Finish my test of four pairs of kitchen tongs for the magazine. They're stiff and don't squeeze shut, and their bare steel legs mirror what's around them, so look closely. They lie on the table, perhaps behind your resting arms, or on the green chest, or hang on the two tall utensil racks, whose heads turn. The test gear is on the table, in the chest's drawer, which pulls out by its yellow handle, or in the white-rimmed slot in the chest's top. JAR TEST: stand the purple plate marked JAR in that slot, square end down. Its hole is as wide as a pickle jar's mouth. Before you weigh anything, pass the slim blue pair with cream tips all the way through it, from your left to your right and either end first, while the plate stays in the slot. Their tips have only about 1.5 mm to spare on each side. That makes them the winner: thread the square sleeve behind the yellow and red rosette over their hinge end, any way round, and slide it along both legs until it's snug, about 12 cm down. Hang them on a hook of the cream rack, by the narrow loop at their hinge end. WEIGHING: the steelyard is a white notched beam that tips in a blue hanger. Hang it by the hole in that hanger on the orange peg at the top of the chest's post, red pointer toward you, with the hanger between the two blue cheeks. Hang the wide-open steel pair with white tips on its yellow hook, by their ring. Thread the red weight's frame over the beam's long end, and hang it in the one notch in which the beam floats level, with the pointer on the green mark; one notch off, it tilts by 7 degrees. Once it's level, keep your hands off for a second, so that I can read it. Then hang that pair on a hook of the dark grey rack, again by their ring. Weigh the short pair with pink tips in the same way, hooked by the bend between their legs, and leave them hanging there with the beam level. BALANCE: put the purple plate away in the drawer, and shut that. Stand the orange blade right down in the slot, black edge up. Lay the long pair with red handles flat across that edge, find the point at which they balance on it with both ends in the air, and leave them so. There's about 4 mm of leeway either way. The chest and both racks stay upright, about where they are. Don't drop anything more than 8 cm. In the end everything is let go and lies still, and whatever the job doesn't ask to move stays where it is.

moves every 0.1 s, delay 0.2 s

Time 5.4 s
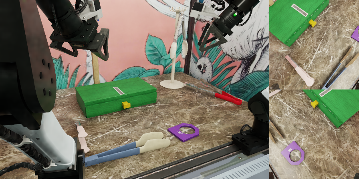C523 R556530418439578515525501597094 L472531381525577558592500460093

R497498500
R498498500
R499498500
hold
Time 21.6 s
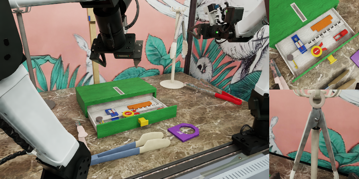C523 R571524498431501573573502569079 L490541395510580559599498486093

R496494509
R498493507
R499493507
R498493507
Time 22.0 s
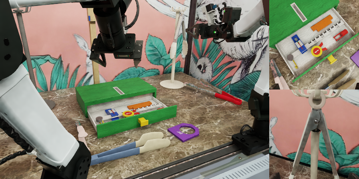C523 R570524499431500573573502569079 L490541395510580559599498486093

R498493507
R499494505
R499497502
hold
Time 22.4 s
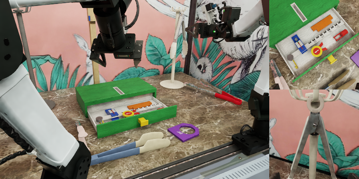C523 R570523501432499573573501568079 L490541395510580559599498486093

hold
hold
hold
hold
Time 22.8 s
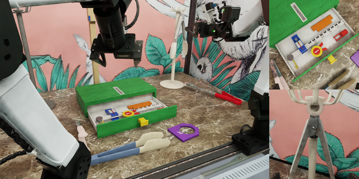C523 R569522501432498573573500568079 L490541395510580559599498486093

hold
R493499508
R486499515
R487500514
R488502513
R491502512498501501500
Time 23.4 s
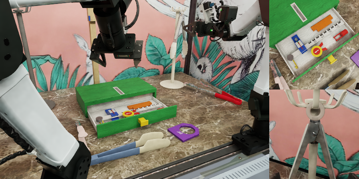C523 R566521504431497573573500569079 L490541395510580559599498486093

R492502512
R492504511
R493504509
R494503508
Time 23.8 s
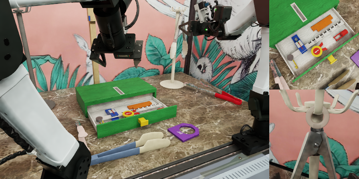C523 R563521507431496573573501569079 L490541395510580559599498486093

R495503506
R496505506
R496506507497501500500
R495506508497501499500
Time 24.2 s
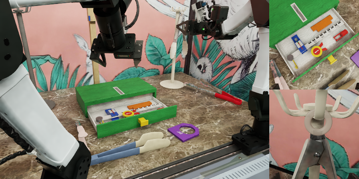C523 R560520510431496573573501569079 L490541395510580559599498486093

R496506507497501499500
R498505504
R500506502
R500507501
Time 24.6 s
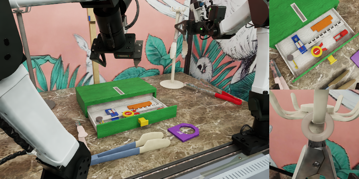C523 R559520512432496573573501568079 L490541395510580559599498486093

R500506501
R500506501498500499460
R500505500498500499460
R500504500499500499460
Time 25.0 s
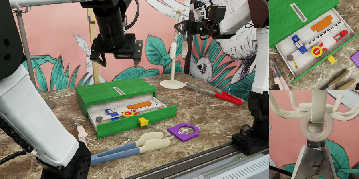C523 R559520512432497573573502568069 L490541395510580559599498486093

R500503500499500500460
R500503500499500500460
R500503500499500500460
R500503500
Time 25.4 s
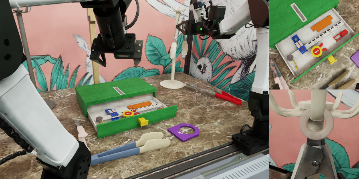C523 R559521512432497573573502568050 L490541395510580559599498486093

R500503500
R500503500
R500503500
R500503500
R500503500
R500503500
R500503500
R500503500
R500503500
R500503500
R500503500
R500503500
R500503500
R500503500
R500503500
R500503500
R500503500
R500502500
R500503500
R500503500
R500503500
R500502500
R500502500
R500502500
R501501499498500498490
R502500499497500497490
R502499498495499496490
R503498497494499495490
R504497496493499495490
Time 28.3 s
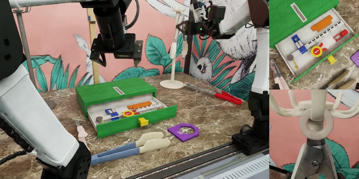C523 R559521512432497574574501568050 L490541395510580559599498486093

R504498494493499495490
R504497494493499494490
R504497493494499494490
R504496493494499494490
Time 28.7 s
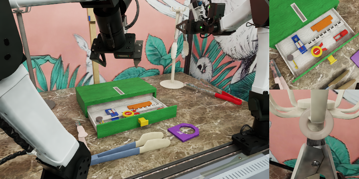C523 R559521512432504573574502568050 L490541395510580559599498486093

R505495493494499494490
R505495493494498494490
R505494492494498494490
R506494492494498494490
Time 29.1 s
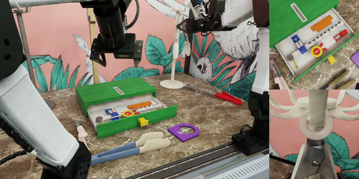C523 R559521511432511573573503568050 L490541395510580559599498486093

R506493492494499495490
R506493492494499495490
R507492491495499495490
R507492491495499495490
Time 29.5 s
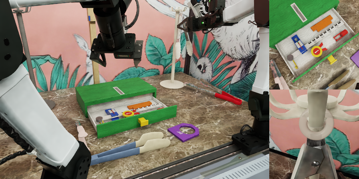C523 R559521511432518571573503569050 L490541395510580559599498486093

R507491491495499495490
R507491491495500495490
R507490491495500495490
R507489491496500494490
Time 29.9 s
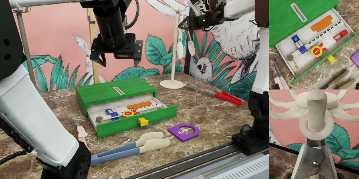C523 R560520510433525570572503569050 L490541395510580559599498486093

R508488491496500494490
R508488491497500494490
R507487492497500495490
R508487493498500495490
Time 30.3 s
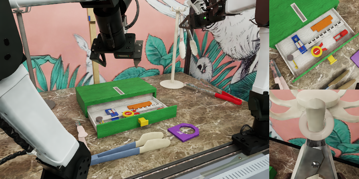C523 R561520508434532568573504569050 L490541395510580559599498486093

R508486493498500496490
R508485495499500496490
R508484496500500497490
R507483496501500497490
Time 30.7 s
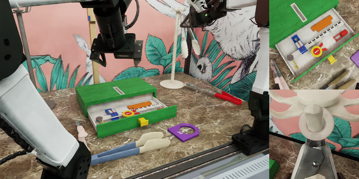C523 R562520506435538566573505568050 L490541395510580559599498486093

R507482496502500497490
R507480496502500497490
R507479497503500498490
R508477497503500498490
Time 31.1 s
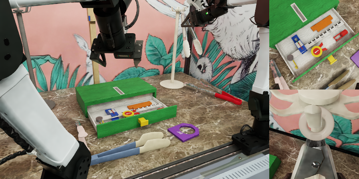C523 R563519505436543564573506568050 L490541395510580559599498486093

R508475497505499499490
R508473497505499499490
R507472496506499500490
R510469494507499501490
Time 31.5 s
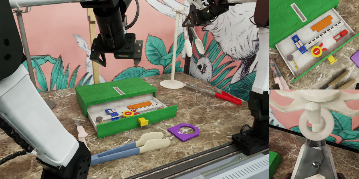C523 R564519504437546563573506568050 L490541395510580559599498486093

R512466492508500501490
R514465489508500501490
R515465487508500501490
R515465485508500501490
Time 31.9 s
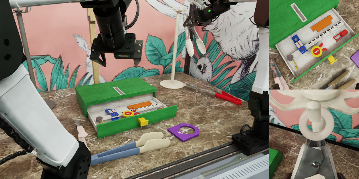C523 R565519503437548562573507568050 L490541395510580559599498486093

R512465487509500501490
R510466487510499501490
R509466487510499501490
R510466486510499501490
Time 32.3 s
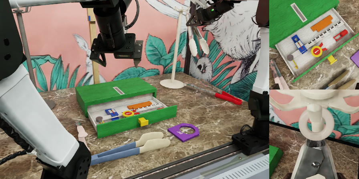C523 R568518502438549561573508568050 L490541395510580559599498486093

R511466486510499502490
R508466488510499502490
R506466490511499502490
R504466492511499501490
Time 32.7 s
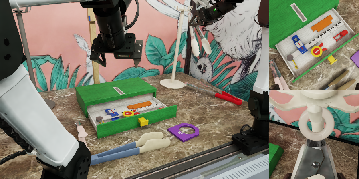C523 R570518500438549561573508567050 L490541395510580559599498486093

R503466493511499501490
R504466494511499501490
R504467494511499501490
R503468495510499501490
